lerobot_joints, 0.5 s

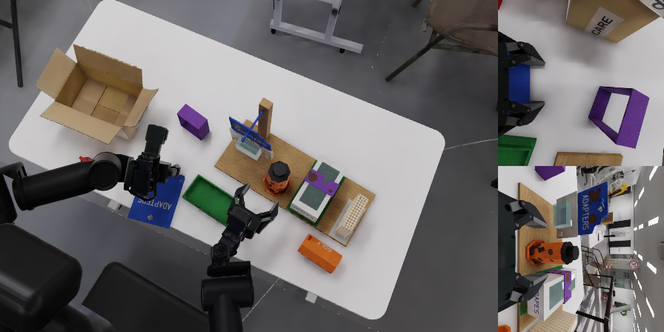R joints 1 -31 35 -99 -33 -1 -38, 482 -191 111, 96 -5 -29, -5 -100 -1, 81. L joints -24 24 -49 -88 88 27 70, 441 110 12, 41 11 -91, 25 -97 0, 65. Camera 188 -314 1340, 27 15 -95, 49 -87 0
{"right_j1.pos": 1.3, "right_j2.pos": -30.7, "right_j3.pos": 35.5, "right_j4.pos": -99.1, "right_j5.pos": -33.0, "right_j6.pos": -0.9, "right_j7.pos": -38.0, "right_grip.pos": 76, "left_j1.pos": -24.1, "left_j2.pos": 24.2, "left_j3.pos": -49.5, "left_j4.pos": -87.6, "left_j5.pos": 88.3, "left_j6.pos": 26.8, "left_j7.pos": 70.0, "left_grip.pos": 61}

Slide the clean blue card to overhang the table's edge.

{"right_j1.pos": -4.0, "right_j2.pos": -20.3, "right_j3.pos": 37.9, "right_j4.pos": -92.2, "right_j5.pos": -27.0, "right_j6.pos": 0.9, "right_j7.pos": -39.4, "right_grip.pos": 76, "left_j1.pos": -20.5, "left_j2.pos": 25.5, "left_j3.pos": -49.9, "left_j4.pos": -92.5, "left_j5.pos": 87.6, "left_j6.pos": 25.1, "left_j7.pos": 72.0, "left_grip.pos": 61}
